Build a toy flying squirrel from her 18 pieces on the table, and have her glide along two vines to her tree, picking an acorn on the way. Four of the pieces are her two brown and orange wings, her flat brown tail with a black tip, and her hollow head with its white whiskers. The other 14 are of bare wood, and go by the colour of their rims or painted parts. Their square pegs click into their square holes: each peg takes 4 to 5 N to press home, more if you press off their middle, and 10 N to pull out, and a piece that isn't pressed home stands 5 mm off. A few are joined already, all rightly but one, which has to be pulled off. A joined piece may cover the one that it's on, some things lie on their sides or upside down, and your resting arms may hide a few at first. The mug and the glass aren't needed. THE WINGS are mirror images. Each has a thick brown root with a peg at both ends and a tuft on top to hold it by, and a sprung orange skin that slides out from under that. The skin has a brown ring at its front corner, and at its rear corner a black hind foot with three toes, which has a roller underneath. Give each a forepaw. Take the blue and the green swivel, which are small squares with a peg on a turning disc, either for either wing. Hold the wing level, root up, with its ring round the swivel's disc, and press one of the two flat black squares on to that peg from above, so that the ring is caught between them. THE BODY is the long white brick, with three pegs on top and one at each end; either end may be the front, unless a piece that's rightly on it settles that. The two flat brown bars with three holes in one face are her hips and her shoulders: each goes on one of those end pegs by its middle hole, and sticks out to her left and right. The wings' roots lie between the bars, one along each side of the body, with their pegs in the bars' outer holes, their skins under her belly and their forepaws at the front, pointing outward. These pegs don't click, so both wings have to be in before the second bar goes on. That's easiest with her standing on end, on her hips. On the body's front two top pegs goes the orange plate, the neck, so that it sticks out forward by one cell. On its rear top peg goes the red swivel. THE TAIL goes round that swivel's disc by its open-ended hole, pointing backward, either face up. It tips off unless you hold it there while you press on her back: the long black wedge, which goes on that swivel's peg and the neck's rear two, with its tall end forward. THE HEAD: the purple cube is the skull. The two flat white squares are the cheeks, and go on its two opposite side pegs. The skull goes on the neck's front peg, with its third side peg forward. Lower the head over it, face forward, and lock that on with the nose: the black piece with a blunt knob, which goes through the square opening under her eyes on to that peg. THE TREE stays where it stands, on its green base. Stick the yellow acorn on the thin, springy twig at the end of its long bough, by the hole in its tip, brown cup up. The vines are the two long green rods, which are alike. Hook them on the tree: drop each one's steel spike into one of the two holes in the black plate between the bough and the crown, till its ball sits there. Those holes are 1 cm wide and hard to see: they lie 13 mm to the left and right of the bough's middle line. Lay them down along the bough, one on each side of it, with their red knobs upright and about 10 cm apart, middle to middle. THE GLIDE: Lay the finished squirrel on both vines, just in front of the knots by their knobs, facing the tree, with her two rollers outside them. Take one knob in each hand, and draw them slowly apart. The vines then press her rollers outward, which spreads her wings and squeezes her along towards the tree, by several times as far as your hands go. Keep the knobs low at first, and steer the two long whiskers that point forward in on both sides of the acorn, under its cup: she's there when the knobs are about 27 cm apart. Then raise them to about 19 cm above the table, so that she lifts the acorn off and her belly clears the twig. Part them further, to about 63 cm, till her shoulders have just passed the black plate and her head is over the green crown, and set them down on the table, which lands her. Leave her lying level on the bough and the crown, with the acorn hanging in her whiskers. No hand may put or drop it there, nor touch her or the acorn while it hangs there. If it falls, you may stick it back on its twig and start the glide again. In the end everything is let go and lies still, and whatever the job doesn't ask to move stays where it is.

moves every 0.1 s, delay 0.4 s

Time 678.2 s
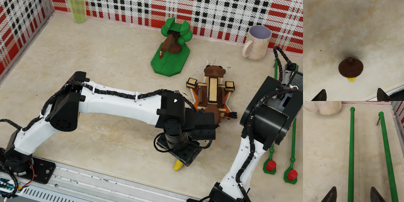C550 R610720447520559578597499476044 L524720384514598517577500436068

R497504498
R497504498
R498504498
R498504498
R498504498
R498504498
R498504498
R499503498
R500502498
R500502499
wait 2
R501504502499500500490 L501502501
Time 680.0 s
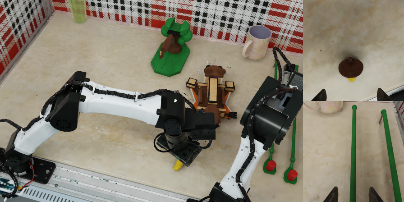C550 R610721447519561577597500476037 L524720384514598517577500436068

R513488519506503496500 L507522508
R515488519506503495500 L507522508
R513490515505503496500 L506519507
R512491513504503496500 L505517505
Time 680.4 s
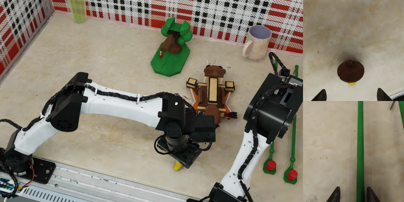C550 R608729449515565574598502478034 L524723384514598517577500436068

R512490513504502496500 L505516505
R513490515504502496500 L505517505
R512490514504502496500 L504517505
R511490513504502496500 L504517505
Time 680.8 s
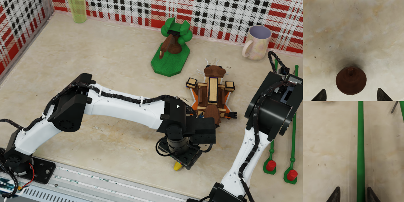C550 R608730452516564575597502478034 L525727386514598517577500437068

R511490512504502496500 L503516505
R511488511504503496500 L503513505
R511488510504503496500 L502511505
R510487509504503496500 L502510505
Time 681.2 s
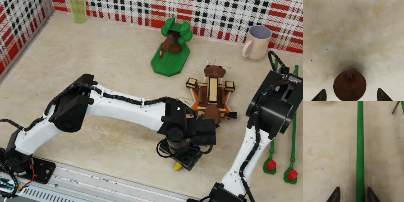C550 R609731453516564576598502478034 L526729386514597517578500437068

R510487509504502496500 L502510504
R511487508504502496500 L502510504
R511487508504502497500 L501510504
R511487508504502497500 L501510504
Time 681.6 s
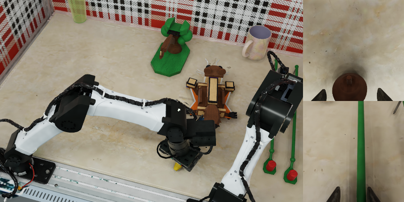C550 R609732454516564576597502478034 L526730386515597517578499437068

R510487508504502497500 L501510504
R510488508503502497500 L501509504
R510488507503502497500 L502509504
R510488507503502497500 L501509503
R510489507503502497500 L501507502
R510489506503502497500 L502505502
R510489506503502497500 L501505502
R510489506503502497500 L501505502
R509489506503502497500 L501505502
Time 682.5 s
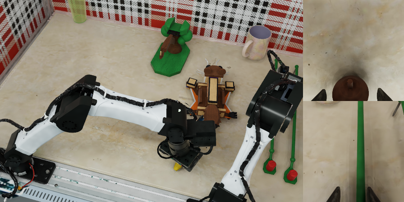C550 R609731455516563576597502478034 L526731387514597517578500437068

R509489506503502497500 L501505502
R509490506503502497500 L501505502
R509491505503502497500 L501505502
R509491505503502497500 L501504502
R508491505503502497500 L501502501
R508492505502502497500
R508492505502502498500
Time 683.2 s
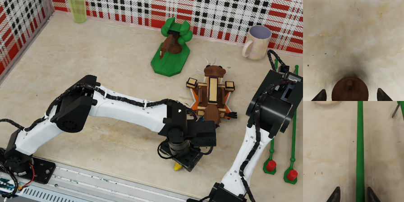C550 R610731455516563576597501478034 L526732387514597517578500437068

R508492505502502498500
R508492504502502498500
R507493503502502498500
R507494503502502498500
R507494503502502498500
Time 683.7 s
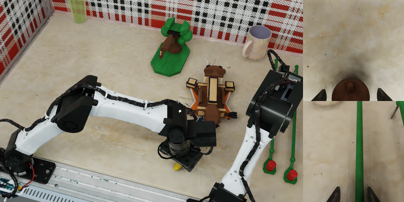C550 R610730455517562576597501478034 L526733387514598517578500438068

R507494503502502498500 L501498500
R507494503502502498500 L501498500
R507494503502502498466 L501498500500499499460
R506494503502502498466 L501498500500499499460
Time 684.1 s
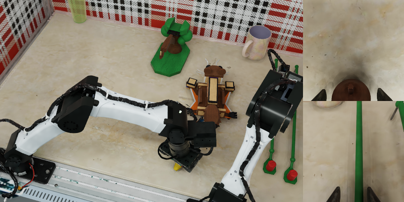C550 R610730455517562577597501478034 L526733387513598517578500438068

R505495503501502499486 L501498500500500500460
R504495503501501499491 L501498500500500500460
R504495503501501499491 L501498500500500500460
R503496502501500499491 L501498500500500500460
R502497501 L501498500
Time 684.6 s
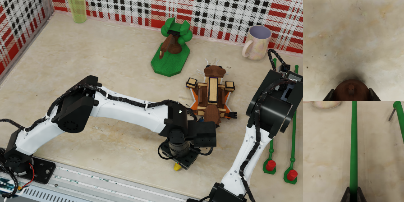C550 R611730456518562577597500477009 L526733387513598517578500438045

R502497501
R502489501 L499491500
R502482501 L499484500
R493468500 L495474510501502497490
